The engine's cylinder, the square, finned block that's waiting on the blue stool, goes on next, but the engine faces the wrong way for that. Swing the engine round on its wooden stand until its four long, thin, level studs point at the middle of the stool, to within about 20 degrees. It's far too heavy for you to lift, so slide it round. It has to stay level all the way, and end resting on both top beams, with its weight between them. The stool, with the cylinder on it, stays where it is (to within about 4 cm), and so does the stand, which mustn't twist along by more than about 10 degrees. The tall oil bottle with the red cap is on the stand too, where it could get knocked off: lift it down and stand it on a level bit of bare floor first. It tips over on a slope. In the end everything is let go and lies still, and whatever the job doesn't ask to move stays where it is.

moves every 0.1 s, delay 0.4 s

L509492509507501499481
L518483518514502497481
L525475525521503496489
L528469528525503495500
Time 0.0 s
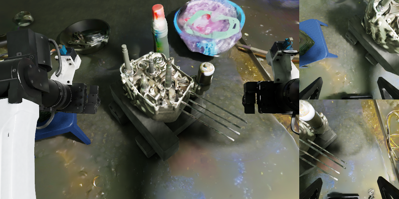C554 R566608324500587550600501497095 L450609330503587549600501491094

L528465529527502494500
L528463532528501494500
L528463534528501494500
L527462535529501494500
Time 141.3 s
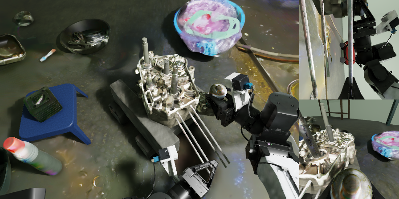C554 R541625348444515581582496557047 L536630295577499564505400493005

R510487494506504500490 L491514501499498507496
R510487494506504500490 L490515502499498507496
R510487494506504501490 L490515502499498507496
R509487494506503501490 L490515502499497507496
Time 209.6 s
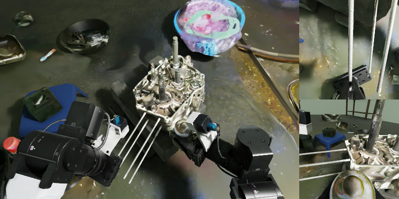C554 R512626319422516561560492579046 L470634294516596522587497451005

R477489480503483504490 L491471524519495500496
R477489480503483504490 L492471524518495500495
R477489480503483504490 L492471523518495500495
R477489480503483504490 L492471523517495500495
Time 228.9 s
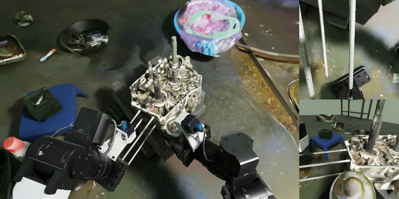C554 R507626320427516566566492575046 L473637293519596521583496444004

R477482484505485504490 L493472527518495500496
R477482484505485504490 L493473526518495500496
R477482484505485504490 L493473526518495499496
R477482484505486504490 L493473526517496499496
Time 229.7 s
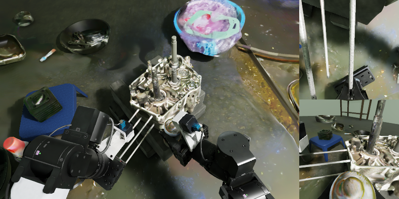C554 R505625320427515567567493574046 L471637294517596523582499443004

R478482484505486504490 L494474525517495499496
R477482484505486504490 L493474526517496499496
R477482484505486504490 L493474526516496499496
R477481484505486504490 L493474526516496499496
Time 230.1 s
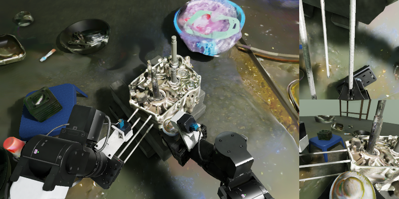C554 R504625320428515568568493573046 L470637295517596523581500442004

R478481484505486504490 L493474525516496499496
R478481484505486504490 L493474525516496499496
R477482484505486504490 L493474525516496499496
R477482484505487504490 L493474525516496500496
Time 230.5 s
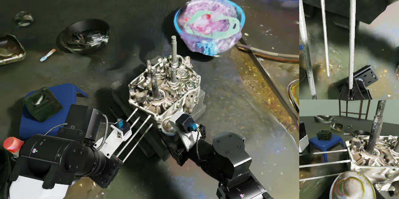C554 R504625321428515568568493573046 L469637295517596524581500441004

R477482485505487504490 L493474525516496500496
R477483485505487504490 L493474525516496500496
R477483485504487504490 L493475525516496499496
R477482485505487504490 L493475524516496499496
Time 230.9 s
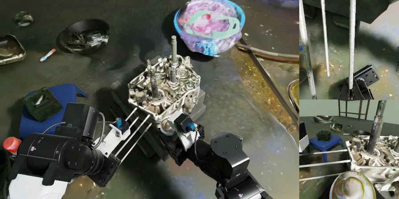C554 R503625321429514569569493572046 L468637296517596524580501440004

R477482485505487504490 L493475524515496499496
R477483485504487504490 L493475524515496500496
R500500500500500500490 L500500500500500500496
R500500500 L500500500
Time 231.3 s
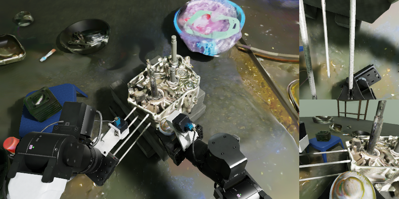C554 R502625321430514570570493571046 L467637297517596524579501439004

L506500497
R498501499 L509499495
R498501499 L513499493
R498500499 L516499492
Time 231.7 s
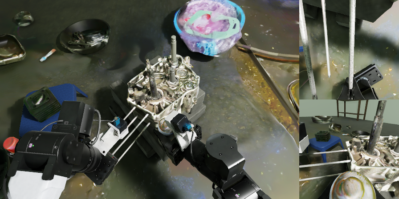C554 R502625321430514570570493571046 L466637297515596524579503438004

R498499499 L521499490500499495496
R498499500 L525498488500499493496
R498498500 L528498486499500490496
R498497500 L533498484499500489496
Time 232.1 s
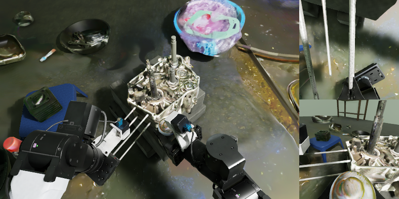C554 R502625321430515570570492571046 L466637297509597524579508439004

R502497498 L536499482498501486497
R501497498 L538499481497502484496
R503498497 L540499480496503483496
R506499496 L542499480496504482496
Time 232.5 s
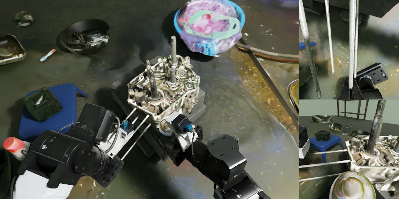C554 R503626321431515570570492571046 L466637296500596527579516441004

R505499496 L541499480495505481496
R501501497 L537499484495506481496
R500501498 L540499484496508480496
R500501498 L536499485496507482496
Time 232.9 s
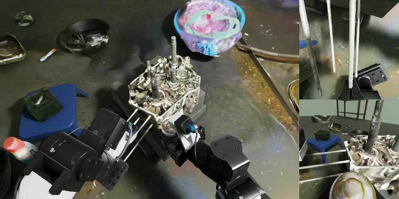C554 R505626320430514570570493571046 L469637294496596529580520444005

L537499485495509481496
L534499487496507482496
L533499488496508482496
L532499488496508482496
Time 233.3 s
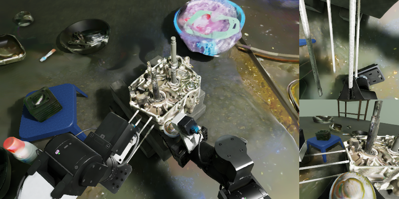C554 R505626320430514570569492572046 L470637293497596528581519445005

R498501499 L532499488496508482496
R498501499 L532499488496508482496
R498501499 L532499489495508482496
R498501500 L530499489494510481496
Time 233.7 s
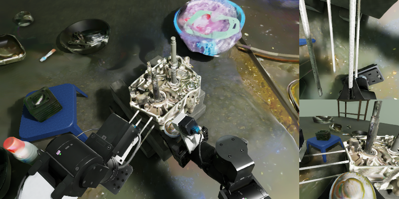C554 R505626320430514570569492572046 L470637293496596528582519446005

R497501500 L528499489493511480496
R497501501 L527500489492512479496
R497501501 L526500489492513479496
R496501502 L524501489492514480496
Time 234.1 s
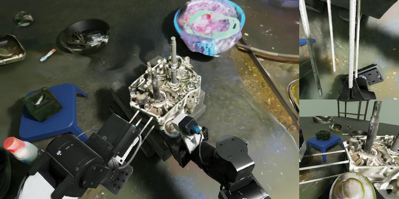C554 R505626320430514570569492572046 L470637293496596528582519446005

R496501502 L521501490493514482496
R496501503 L519501490493515483496
R496502503 L518502490493516484496
R496502503 L517502490495515487496
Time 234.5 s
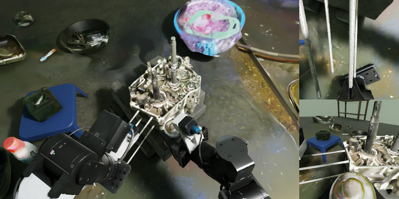C554 R505626320430514570569492572046 L471637293505597525582510444005

R496502503 L517501491496515490496
R496502503 L516501491497514491496
R496502503 L516501491498514492496
R496502503 L517501491498514492496
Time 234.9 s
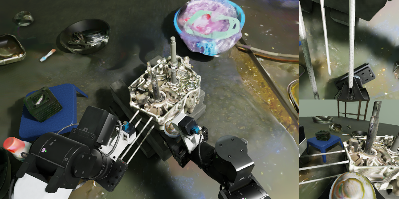C554 R505626320430514570569492571046 L471637293514597520582500443005

R496502503 L516502491498514492496
R496502503 L516502491498514492496
R496502503 L516502491498513492496
R496502503 L516502491498514492496
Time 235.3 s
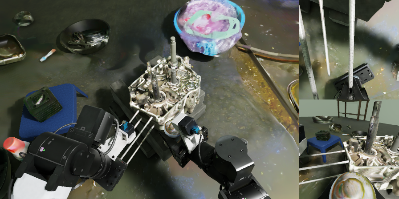C554 R505626320430514570569492571046 L471637293514597520582500443005

R496502503 L516502491498514492496
R496502503 L516502491498514492496
R496502503 L515502491498513493496
R496502503 L515501492498512493496
R496502503 L515501492498512493496
R496502503 L515501492498512493496
R496502503 L515501492498512493496
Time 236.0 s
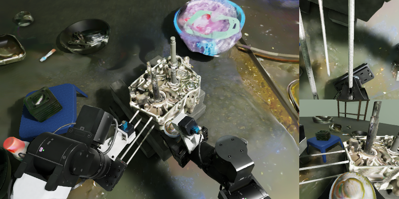C554 R505626320430514570569492571046 L471637293515597520582499443005

R495502503 L516495499503512492496
R494503504 L517490505506512492496
R494503504 L518486510509511491496
R494503504 L518486510510511491496
R494503504499499500490 L519483514512511491496
R494503504 L520480517514511491496
R493503504 L520478519515511490496
R493504504 L520476521517511490496
R493504504 L521474523518511490496
R493504504 L521472525519511490496
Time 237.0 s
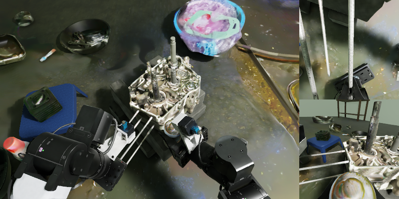C554 R505626320430513570570492571046 L471637293515597520582499443005

R493504504 L522470527521510489496
R493504504 L522469527521510489496
R493504504 L522469527521510489496
R493504504 L522469527521510489496
R493504504 L522469527521510489496
R493504504 L522469527521510489496
R493504504 L523470527520510489496
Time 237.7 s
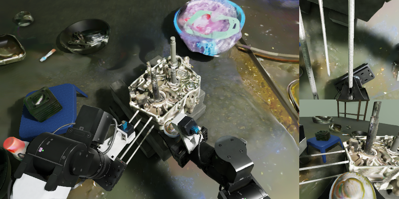C554 R505626320430513570570492571046 L471637293515597521582500442005

R494504504 L523470527520510489496
R493504504 L523469527520510489496
R493504504 L523469527520510489496
R494504504 L523469527520510488496
R494504504 L523469527520510488496
R494504504 L523469526520510488496
R494504505 L523469526520510488496
R494504505 L523469526520510488496
R500500500500500500490 L500500500500500500496
hold
R504498498 L500503497
R504498498 L500506494
R503500499 L499510490
R501501499 L499509490
L499509492
L499509491496502502496
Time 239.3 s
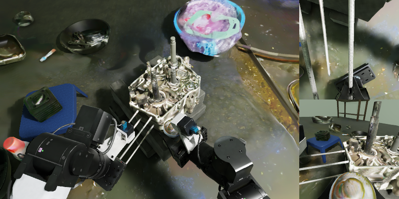C554 R505626320430513570570492571046 L471637293515597522582501443005

L499509491495502502496
L499509491495502502496
L499509491495502502496
L499509491495502502496
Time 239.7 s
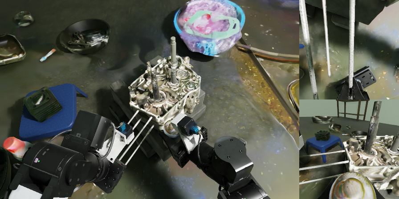C554 R505626320430514570570492571046 L471637293516595526582502443005

L498506492495501501496
R500502500 L498503492495501500496
R499502501 L498501493496501500496
R498503501 L498498493496501499496
R498503502 L498495494496501499496
R497503502 L498493495497501499496
R497502502 L497490495
R496502502 L496488496498500499496
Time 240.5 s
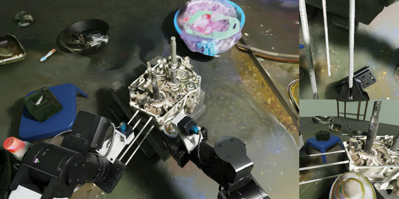C554 R505626320430514570570492571046 L471637293516595526582502443005

R496502502 L496488496
R496502502 L496488496
R497502503 L496488497
R497502503 L496488497
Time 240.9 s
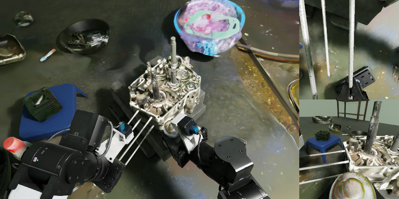C554 R505626320430514570570492571046 L471637293518595525582499443005

R497502503 L496488497
R497502503 L496488497
R497502503 L496488497
R497502502 L496488497
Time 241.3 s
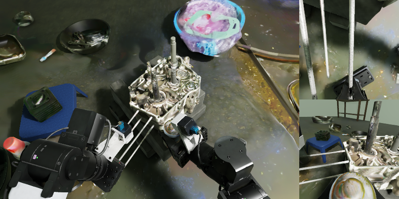C554 R505626320430514570570492571046 L471637293520595524582497443005

R496502502 L496488497
R496502502 L496488497
R497502502 L496488497
R497502503 L496488497
R497502503 L496488497
R494500502501499501490 L494487497
R492498502 L493487498
R490497502502499502490 L491486499500501501496
R488495502503499502490 L489485500
R486494502503498502490 L488485500501502502496
R485493501503498503490 L488484500502501502496
R486493501503498503490 L489484499502501502496
R486493502503498502490 L490484499501501502496
R487493502503498502490 L490484499
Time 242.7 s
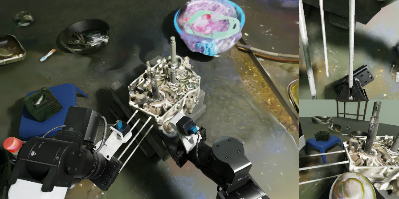C554 R504625320431513571571492570046 L470637294521595522581495442005

R487493502503498502490 L490484499501501501496
R487493502503498502490 L491484499
R487493502503498502490 L491484499500501501496
R491495502502499502490 L494486498
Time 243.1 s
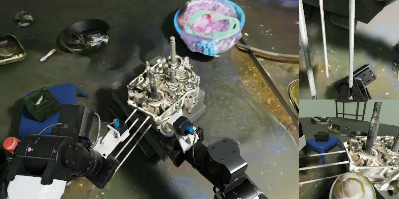C554 R502625321432513572572492569046 L468637295522595521580495440005

R494498502501500501490 L496487497499500500496
R496500503500501500490 L498489497
R498502504500502500490 L499491497498500499496
R499503504 L500491497
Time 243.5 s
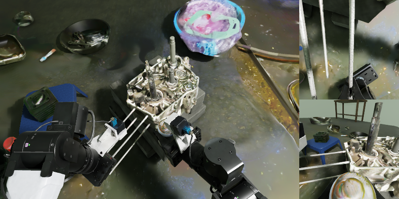C554 R501625321432512573572492569046 L466637296522595520579495438005

R499503504 L500491497
R499503503 L500491497
R499502504 L500491497
R499502504 L500491497
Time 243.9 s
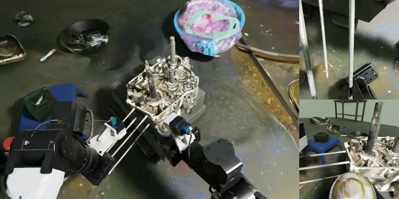C554 R501625321432512573572492569046 L466637296522595520578494438005

R499503504 L500491497
R499502503 L500491497
R499502503 L500491497
R499503503 L500491497
R499502504 L500491497
R499502504 L500491497
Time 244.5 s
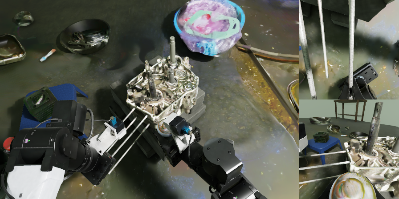C554 R501625321432512573572492569046 L466637296522596519578494438005

R499502504 L500491497
R499503503 L500491497
R499502503 L500491497
R495501504 L495488498501500500496
R491499504 L490486500502500501496
R487497504501502501490 L488484501502501502496
R486495504 L488484501503501503496
R486494503502500502490 L488483500503500503496
R484493502502499502490 L488482499504500503496
R484493502502499502490 L488482500504500503496
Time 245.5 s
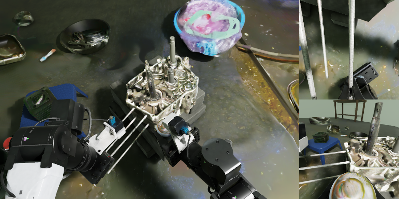C554 R500625321433512574573492568046 L464637296523596518577493437005

R500500500500500500490 L500500500500500500496
R500500500 L500500500500500500496
L505500496
R498503499 L508501493
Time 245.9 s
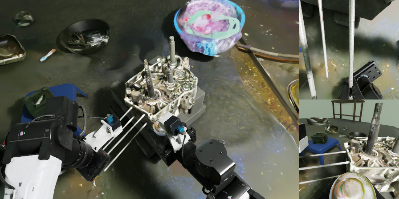C554 R498625322435512575575492566046 L462637298522596518576495435005

R498503499 L512501490
R498503499 L516501488
R497503500 L519502485499498496496
R497503500 L523503483498499494496
